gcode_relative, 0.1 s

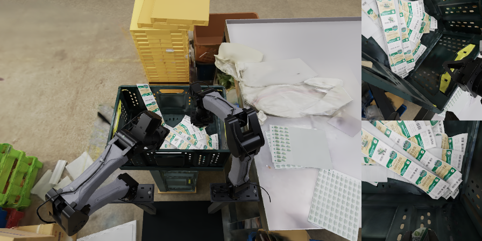R 306 -94 110, 1 1 -100, -1 -100 -1, 16. L 201 70 231, 46 -39 -80, 59 -53 60, 45. Camera -158 1 1008, 48 0 -88, -1 -100 -1

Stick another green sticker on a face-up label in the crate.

T1 G91 G1 X0.8 Y4.0 Z-8.8 A0.0 B0.0 C-0.2 S13.2
T2 G91 G1 X-0.6 Y1.1 Z-0.5 A0.0 B0.2 C0.0 S44.9
